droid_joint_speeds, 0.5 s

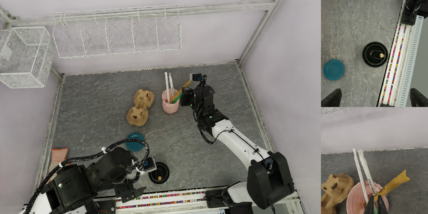R joints 19 92 61 7 2 18, 468 -151 205, 87 26 -42, 15 -95 -27, 6. L joints -60 67 82 -74 9 13, 109 62 281, 10 -51 -86, -97 -25 3, 90. Camera 54 -17 895, 43 -2 -90, -9 -100 -2

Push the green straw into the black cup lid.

[-0.07, -0.01, 0.38, -0.42, -0.10, -0.06, 0.95, 0.07, -0.05, 0.05, -0.03, 0.05, 0.02, 0.02]
